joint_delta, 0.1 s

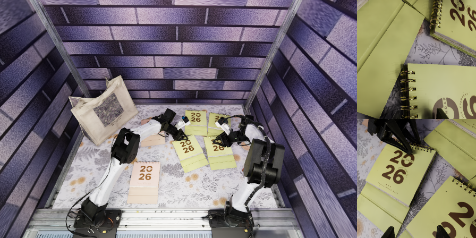R joints -15 103 71 -54 -48 -55, 357 -276 119, 26 69 -67, 72 -61 -35, 42. L joints -33 150 122 -33 43 16, 438 -108 21, -6 -77 -64, -86 -29 42, 36. Camera -124 -55 882, 64 -1 -77, 0 -100 1

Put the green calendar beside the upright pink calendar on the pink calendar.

R500500500500500500501 L505499493507489494499
